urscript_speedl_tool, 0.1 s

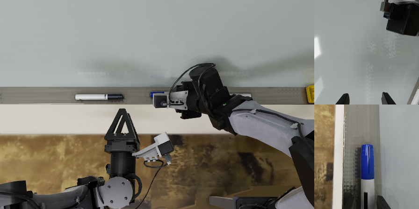R 58 767 264, -52 76 39, 1 -45 89, 27. L -71 626 163, 1 -1 100, 8 100 1, 41. Camera 787, 1 96 29, 100 -1 0

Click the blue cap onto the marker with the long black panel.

speedl(in_tool([0.042, 0.030, -0.081, -0.19, -0.03, -0.06]), a=5) # right
rq_move(160) # right
speedl(in_tool([0.000, 0.000, 0.000, 0.00, 0.00, 0.00]), a=5) # left
rq_move(139) # left
